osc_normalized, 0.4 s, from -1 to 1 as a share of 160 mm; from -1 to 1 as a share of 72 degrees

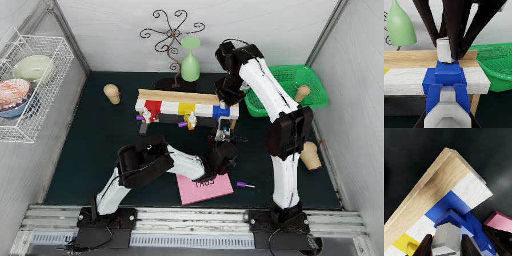R 388 -114 208, 13 9 -99, -78 -61 -16, 35. L 321 -107 149, 99 -9 -8, -9 -100 0, 33. Camera -153 -1 861, 54 1 -84, 2 -100 0

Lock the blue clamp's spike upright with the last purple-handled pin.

[-0.006, 0.007, 0.006, 0.009, 0.003, -0.006, -0.01, 0.017, 0.011, 0.009, -0.008, 0.000, 0.006, -0.21]
